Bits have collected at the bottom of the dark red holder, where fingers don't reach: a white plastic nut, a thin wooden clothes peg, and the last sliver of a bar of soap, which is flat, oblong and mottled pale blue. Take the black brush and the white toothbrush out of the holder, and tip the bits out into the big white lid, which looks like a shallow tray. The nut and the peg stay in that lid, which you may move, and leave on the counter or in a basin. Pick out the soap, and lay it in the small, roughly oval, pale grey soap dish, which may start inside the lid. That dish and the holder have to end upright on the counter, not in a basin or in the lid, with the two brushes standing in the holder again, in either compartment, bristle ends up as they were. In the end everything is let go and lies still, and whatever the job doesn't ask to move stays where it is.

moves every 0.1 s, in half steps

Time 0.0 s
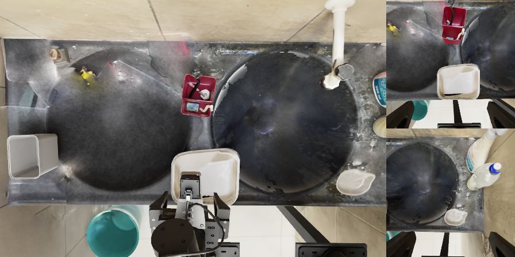C593 R615644212498587549600501501092 L498645210504589546600497497092

R480490528515498509500 L491490535522496506492
R459482557531496519500 L484480569543492514492
R416492573540484527489 L494496578557494517478
R379496578547474534489 L506500575567496518482
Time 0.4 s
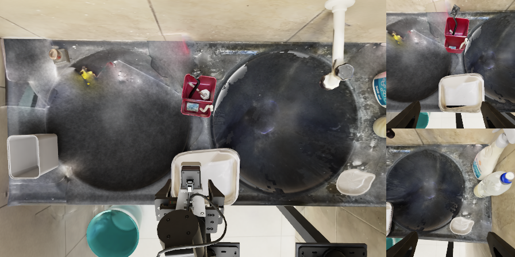C593 R608648219491583554600508505085 L498650215500583555600502497072

R353496574553466539486 L516504568571500518473
R345488573557464543491 L516500572573500516482
R345484575558464545487 L516498576573500516474
R343480577560462547491 L514494577573498514482
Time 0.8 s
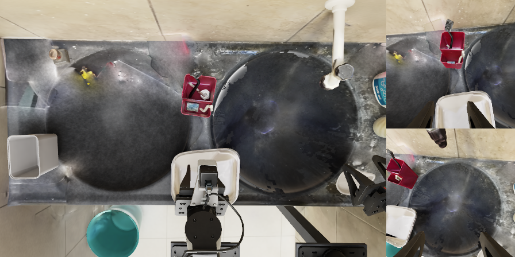C593 R586658227466570562594522526067 L502662221498569573599510494038

R343480573558462547487 L514492577571498512483
R344478569556462547491 L514486575572498508491
R350480570550462544486 L514484573568496504495
R354492572545464542490 L514482571566496499500
